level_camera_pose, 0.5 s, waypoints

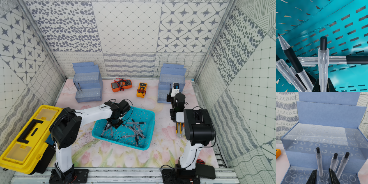R 249 745 622, 3 17 99, 100 -6 -2, 18. L -156 854 422, -16 96 22, 71 27 -66, 9. Camera 888, 0 78 63, 100 -1 0
R562686405503517599600494498018 L461713355484596522571527434009

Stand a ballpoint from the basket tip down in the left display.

R562687404503519598600494498017 L461698356485596522572526435000
